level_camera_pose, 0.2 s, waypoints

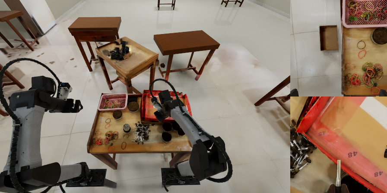R 92 668 398, -17 93 33, 84 -4 55, 9. L -392 512 357, 0 88 47, 100 -1 1, 93. Camera 816, 0 76 65, 100 0 0
R523667349483593533584496555009 L402628339500588547600499501093

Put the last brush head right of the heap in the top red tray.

R526671356483596522577499563003
